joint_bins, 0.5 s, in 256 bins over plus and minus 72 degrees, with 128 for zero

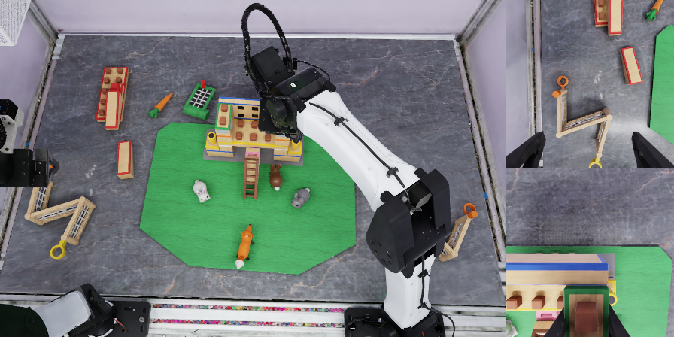R joints 35 117 108 -64 12 35, 400 -70 139, 35 -1 -94, -5 -100 -1, 31. L joints 30 75 73 -66 12 28, 266 415 196, 41 0 -91, 0 -100 1, 84. Camera -1 -28 863, 38 3 -93, 3 -100 -2

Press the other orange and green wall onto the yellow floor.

128 126 128 130 129 128 0 128 128 128 128 128 128 235
